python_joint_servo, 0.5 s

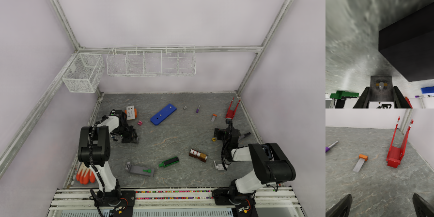R joints 2 90 19 48 17 -3, 372 -342 67, 88 -27 -39, -22 -96 16, 92. L joints 1 106 65 -49 28 -88, 318 231 30, 0 -47 -89, 100 -2 1, 33. Camera -118 54 881, 63 0 -78, -1 -100 -1
right.servo_j([0.028, 1.573, 0.328, 0.830, 0.298, -0.045])
right.gripper.move(0.092)
left.servo_j([0.024, 1.842, 1.133, -0.857, 0.493, -1.530])
left.gripper.move(0.033)

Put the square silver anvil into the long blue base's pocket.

left.servo_j([-0.154, 1.745, 1.219, -0.934, 0.203, -1.632])
left.gripper.move(0.000)
